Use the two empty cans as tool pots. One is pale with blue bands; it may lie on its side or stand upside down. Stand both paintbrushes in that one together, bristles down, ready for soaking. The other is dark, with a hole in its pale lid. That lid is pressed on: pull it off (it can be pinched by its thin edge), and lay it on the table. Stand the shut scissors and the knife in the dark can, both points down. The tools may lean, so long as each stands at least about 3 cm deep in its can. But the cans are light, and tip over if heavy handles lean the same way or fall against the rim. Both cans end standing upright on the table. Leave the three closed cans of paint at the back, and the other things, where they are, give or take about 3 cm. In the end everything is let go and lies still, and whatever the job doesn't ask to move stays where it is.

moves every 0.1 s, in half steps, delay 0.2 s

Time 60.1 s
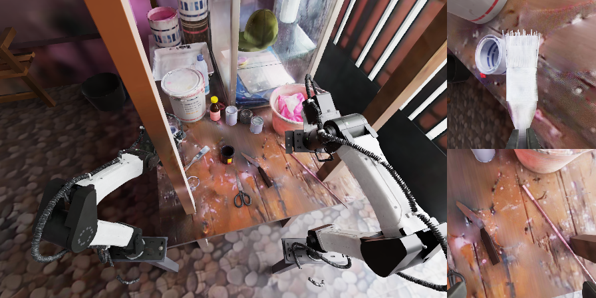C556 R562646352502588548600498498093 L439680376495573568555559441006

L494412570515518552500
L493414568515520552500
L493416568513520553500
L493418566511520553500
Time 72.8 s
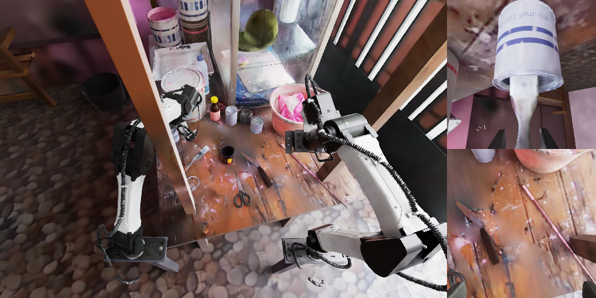C556 R562646352502588548600498498093 L436679405446574540442503418028

L537472457506490485511
L537478453510484476500
L528484453518478464500
L522486452521474458500
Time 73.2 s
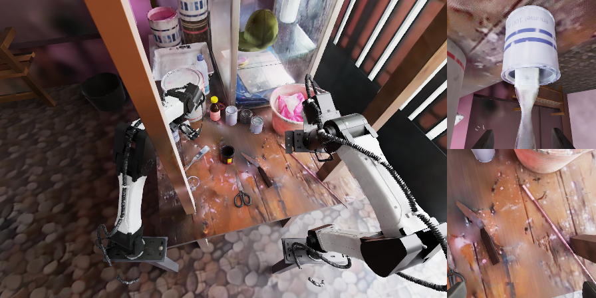C556 R562646352502588548600498498093 L441678402448576539445506417047

L526484459528470453500
L532484472534470448500
L535490478535468445500
L535492480533468444500
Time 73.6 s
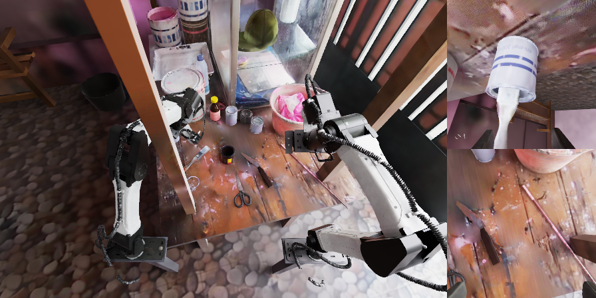C556 R562646352502588548600498498093 L442681393458583537460520410047

L535490482533468442500
L538488483533468442500
L538488483533468442500
L538488485532468440500
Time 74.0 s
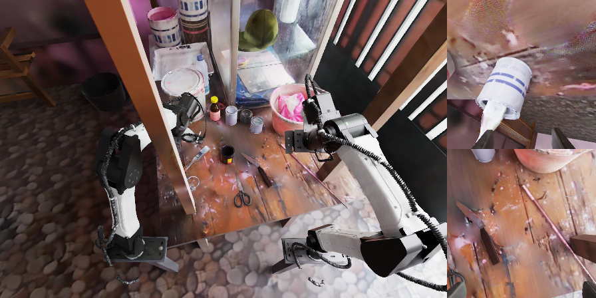C556 R562646352502588548600498498093 L445685388470587540479535409047

L536488486530468438500
L536488488530466438500
L535486490528466436500
L537486490528468436500
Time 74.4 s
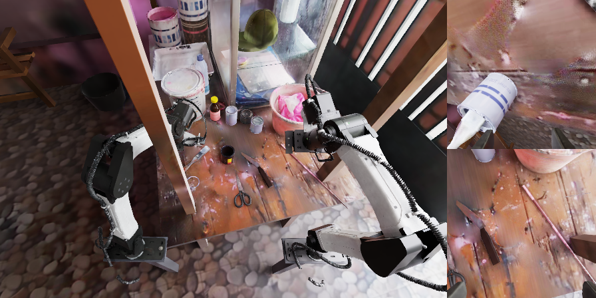C556 R562646352502588548600498498093 L448688383484589543502544410047

L537484490525468435500
L537484492525470435500
L539482493523470433500
L541482493521470434500
